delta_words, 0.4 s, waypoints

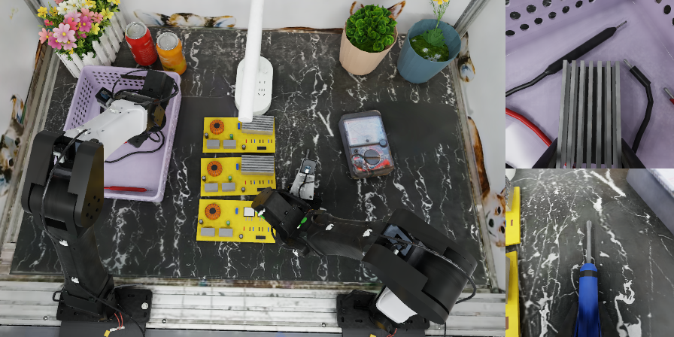R 132 881 283, 17 64 74, 97 1 -23, 17. L -295 865 434, -51 80 31, 51 -1 86, 45. Camera 895, 2 94 35, 100 -2 0

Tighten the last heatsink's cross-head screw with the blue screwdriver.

R left 9 up 41 near 4 tipaway 2 ccw 3 close 17 L right 26 up 72 near 8 tipaway 11 tipright 10 close 45
